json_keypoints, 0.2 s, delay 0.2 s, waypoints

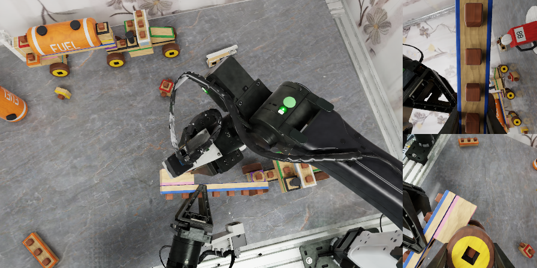R 267 6 219, -8 66 -75, 93 32 18, 51. L 203 2 173, 90 -44 0, 12 24 -96, 31. Camera 162 7 759, 26 -6 -96, -22 -98 0
{"right": {"points": [276.7, -72.7, 308.4, 234.0, -5.1, 212.3, 299.9, 17.4, 224.9]}, "left": {"points": [95.7, 54.9, 173.5, 206.4, 8.2, 148.7, 200.5, -4.1, 197.9]}}

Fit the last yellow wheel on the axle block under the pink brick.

{"right": {"points": [276.8, -73.7, 309.9, 226.8, -8.2, 212.8, 306.1, 19.0, 227.7]}, "left": {"points": [95.4, 55.1, 171.6, 204.4, 4.8, 162.5, 202.0, 0.1, 181.8]}}
